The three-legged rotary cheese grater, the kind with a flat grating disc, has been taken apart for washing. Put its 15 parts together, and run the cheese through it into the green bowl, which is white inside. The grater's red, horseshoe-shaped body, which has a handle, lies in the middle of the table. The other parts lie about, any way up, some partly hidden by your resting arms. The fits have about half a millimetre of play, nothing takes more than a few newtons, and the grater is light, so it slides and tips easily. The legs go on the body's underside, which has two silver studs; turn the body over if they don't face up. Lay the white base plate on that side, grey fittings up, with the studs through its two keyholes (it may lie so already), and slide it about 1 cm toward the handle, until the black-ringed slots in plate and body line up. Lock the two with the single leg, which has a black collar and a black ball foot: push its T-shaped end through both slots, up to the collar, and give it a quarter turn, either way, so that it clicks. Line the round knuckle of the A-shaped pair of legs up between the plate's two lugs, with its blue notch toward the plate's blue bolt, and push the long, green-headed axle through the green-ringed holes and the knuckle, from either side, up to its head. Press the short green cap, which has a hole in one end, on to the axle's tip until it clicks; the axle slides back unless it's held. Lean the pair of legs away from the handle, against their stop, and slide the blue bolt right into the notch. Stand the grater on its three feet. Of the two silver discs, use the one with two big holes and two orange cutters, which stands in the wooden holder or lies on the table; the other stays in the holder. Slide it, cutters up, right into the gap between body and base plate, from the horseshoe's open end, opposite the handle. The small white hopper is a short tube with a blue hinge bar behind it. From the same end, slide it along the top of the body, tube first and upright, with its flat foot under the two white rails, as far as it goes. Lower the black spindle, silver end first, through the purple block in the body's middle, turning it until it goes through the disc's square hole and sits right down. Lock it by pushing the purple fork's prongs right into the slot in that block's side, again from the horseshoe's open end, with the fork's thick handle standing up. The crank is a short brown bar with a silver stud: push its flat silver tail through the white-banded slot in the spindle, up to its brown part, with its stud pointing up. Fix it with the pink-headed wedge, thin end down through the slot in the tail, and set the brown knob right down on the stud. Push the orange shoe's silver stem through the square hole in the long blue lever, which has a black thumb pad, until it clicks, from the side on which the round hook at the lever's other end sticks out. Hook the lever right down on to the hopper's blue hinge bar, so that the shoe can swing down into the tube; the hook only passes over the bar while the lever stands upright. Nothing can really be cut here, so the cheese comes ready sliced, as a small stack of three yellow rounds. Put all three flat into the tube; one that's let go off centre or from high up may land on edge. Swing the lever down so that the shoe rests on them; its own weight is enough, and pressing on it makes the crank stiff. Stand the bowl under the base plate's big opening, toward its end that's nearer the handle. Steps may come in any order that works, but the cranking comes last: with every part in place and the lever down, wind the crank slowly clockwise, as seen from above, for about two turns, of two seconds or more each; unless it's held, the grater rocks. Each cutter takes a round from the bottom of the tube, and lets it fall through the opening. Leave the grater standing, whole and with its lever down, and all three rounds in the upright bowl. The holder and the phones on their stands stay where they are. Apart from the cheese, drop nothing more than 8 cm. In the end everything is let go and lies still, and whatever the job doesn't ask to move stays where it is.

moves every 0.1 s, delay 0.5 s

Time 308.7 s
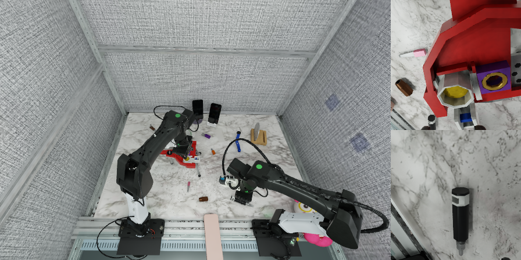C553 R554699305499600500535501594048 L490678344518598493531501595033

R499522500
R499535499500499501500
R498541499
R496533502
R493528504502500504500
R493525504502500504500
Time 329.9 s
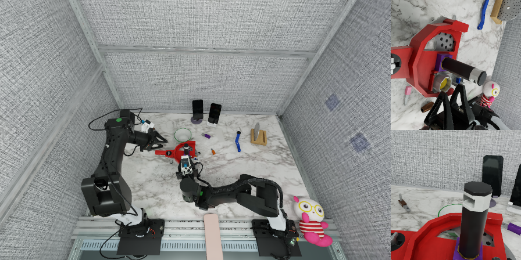C553 R488680343484504599599494516035 L464662350574564519562423517033

R520460501500499506500
R519461501500499506500
R519462502499498506500
R520463503498497505500
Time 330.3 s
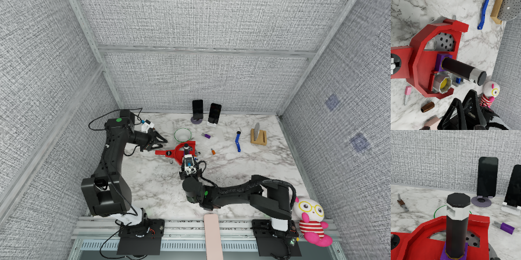C553 R493677342485507599598493516035 L464662350574564519562423517033

R521463504498497505500
R522465505497495504500
R522467506497494503500
R524469509496493501500
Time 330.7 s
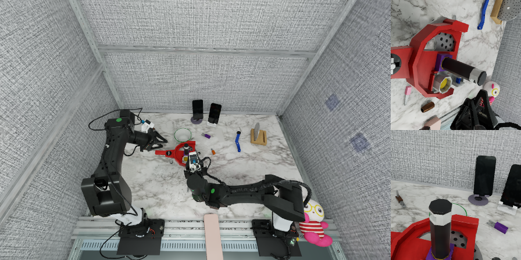C553 R498673343482512598598492519035 L464662350574564519562423517033

R524470511495491501500
R525473513494489500500
R525475515493488499500
R524479518492485497500
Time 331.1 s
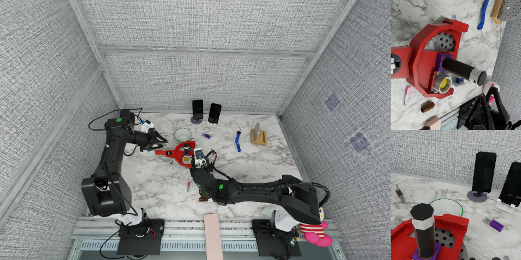C553 R504671345477519595596490525035 L464662350574564519562423517033

R522482520491483496500
R520484523491481496500
R516481525492479496500
R505472518497481499500
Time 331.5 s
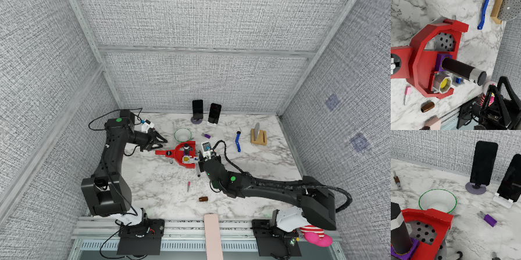C553 R512670350471531590594490533035 L464662350574564519562423517033

R501473521499481500500
R500482525498480498500
R501484525499482498500
R504485529500483497500
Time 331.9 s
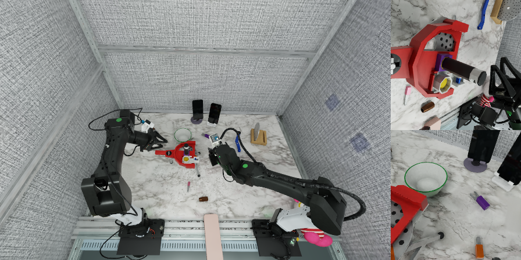C553 R523678359466552578588489546035 L464662350574564519562423517033

R500485530501482497500
R500484533502482498500
R501488535501483497500
R500491535501482497500
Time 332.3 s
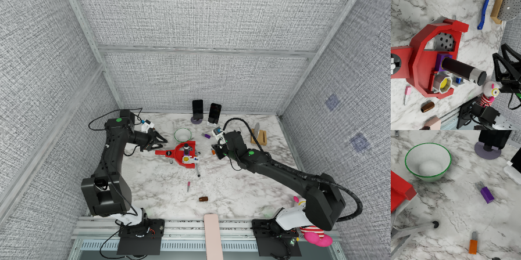C553 R528682366458564565581493558035 L464662350574564519562423517033

R498489533503483497500
R498493534503484497500
R498496534503485497500
R496491531505487498500
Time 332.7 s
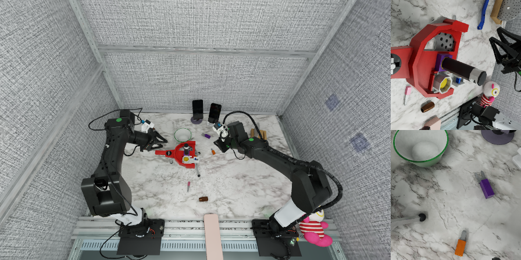C553 R530689375454573551573498568035 L464662350574564519562423517033

R496492529505488498500
R495490526506489498500
R494487528507490499500
R496484523508492500500
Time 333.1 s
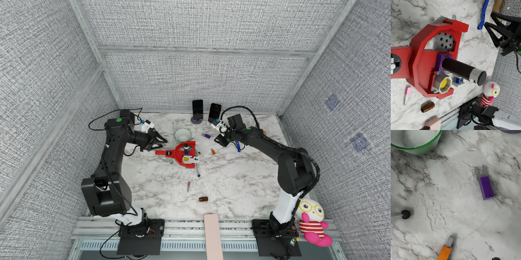C553 R531696384452579538564502577035 L464662350574564519562423517033

R498482520508493500500
R497480520508494500500
R496479522509494500500
R496480520509494501500
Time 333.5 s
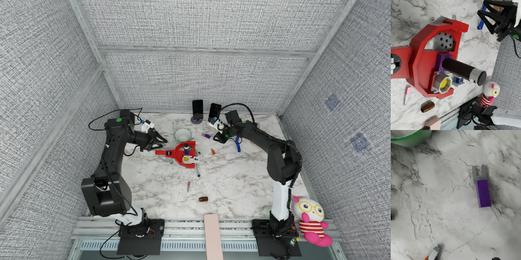C553 R530703391452582530558504581035 L464662350574564519562423517033

R498480518508494501500
R498479518508495501500
R497478519509495501500
R497478518509495501500
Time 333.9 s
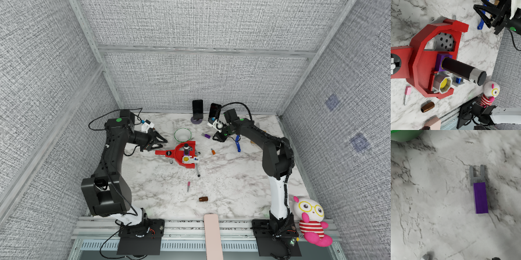C553 R530706394452584527556506583035 L464662350574564519562423517033

R497477516509495501500
R498475515510496501500
R498473513510497501500
R498472513511497501500
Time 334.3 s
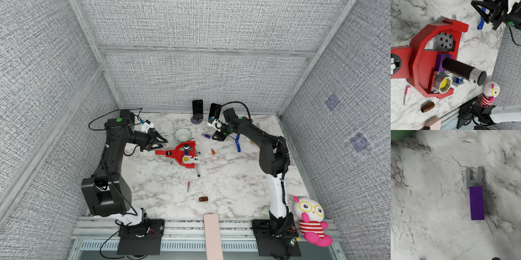C553 R530709396452584524554507584035 L464662350574564519562423517033

R498472513511497501500
R498472513511497501500
R497473513510497502500
R498474512509498502500
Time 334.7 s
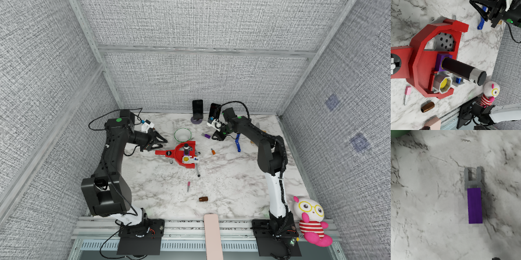C553 R529710396452585522553508584035 L464662350574564519562423517033

R498478510507499502500
R499483505505500501500
R499488502503500501500
R499492501
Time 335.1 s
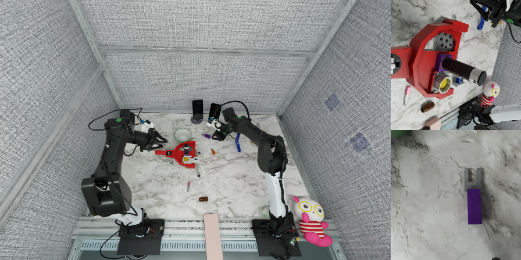C553 R529709397452584523551506586035 L464662350574564519562423517033

hold
R500503499
R500504499
R500503499
